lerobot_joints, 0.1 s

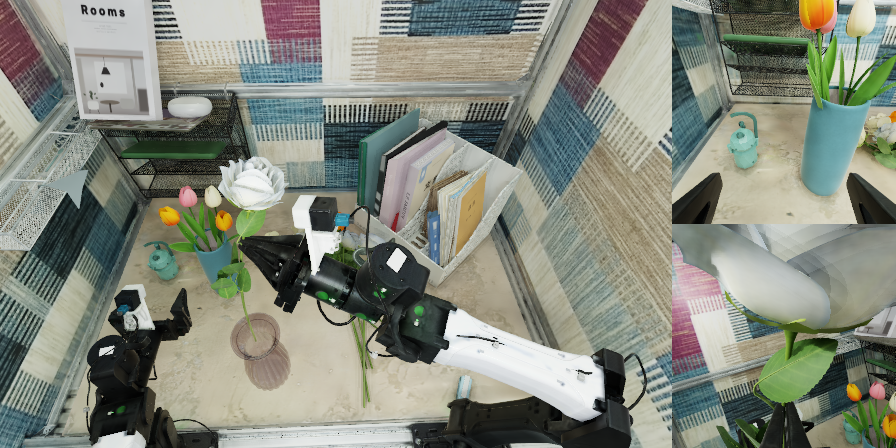R joints 64 70 71 16 -5 15, 168 67 506, 33 90 29, 93 -26 -25, 4. L joints 11 20 7 8 11 1, 265 324 197, 100 1 -10, 1 -100 0, 92. Camera -109 -34 886, 63 -3 -78, -4 -100 0
{"right_j1.pos": 64.2, "right_j2.pos": 69.8, "right_j3.pos": 70.8, "right_j4.pos": 16.3, "right_j5.pos": -5.2, "right_j6.pos": 15.4, "right_grip.pos": 5, "left_j1.pos": 11.1, "left_j2.pos": 19.5, "left_j3.pos": 7.1, "left_j4.pos": 8.1, "left_j5.pos": 10.7, "left_j6.pos": 0.7, "left_grip.pos": 100}

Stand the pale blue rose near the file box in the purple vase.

{"right_j1.pos": 63.3, "right_j2.pos": 74.3, "right_j3.pos": 71.5, "right_j4.pos": 15.8, "right_j5.pos": -5.7, "right_j6.pos": 16.6, "right_grip.pos": 0, "left_j1.pos": 11.1, "left_j2.pos": 19.5, "left_j3.pos": 7.1, "left_j4.pos": 8.1, "left_j5.pos": 10.7, "left_j6.pos": 0.7, "left_grip.pos": 100}
